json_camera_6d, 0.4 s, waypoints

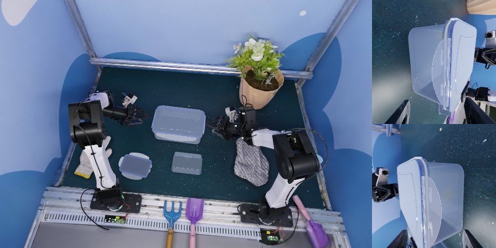R 119 14 1047, -80 -8 60, 47 54 70, 57. L -200 -23 1060, 85 21 49, 53 -37 -76, 57. Camera 987, 2 -52 -85
{"right": {"position": [0.119, 0.014, 1.047], "rotation": [0.381, -0.836, 0.394, 0.466, 0.542, 0.700], "gripper": 0.057}, "left": {"position": [-0.200, -0.023, 1.060], "rotation": [-0.020, -0.902, 0.430, 0.532, -0.374, -0.760], "gripper": 0.057}}

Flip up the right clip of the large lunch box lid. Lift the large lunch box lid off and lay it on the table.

{"right": {"position": [0.118, 0.007, 1.043], "rotation": [0.373, -0.844, 0.385, 0.453, 0.528, 0.719], "gripper": 0.057}, "left": {"position": [-0.192, -0.030, 1.060], "rotation": [-0.065, -0.889, 0.454, 0.489, -0.425, -0.762], "gripper": 0.058}}
